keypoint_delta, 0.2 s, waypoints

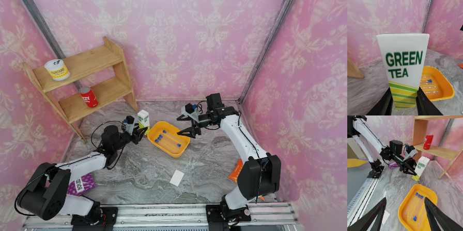R 26 587 422, -94 34 -1, -1 0 100, 75. L -163 681 485, 65 19 74, 76 -5 -65, 39. Camera 870, 0 77 64, 100 0 0

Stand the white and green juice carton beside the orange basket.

R500500500500501496500500505 L532494495538485406593483416
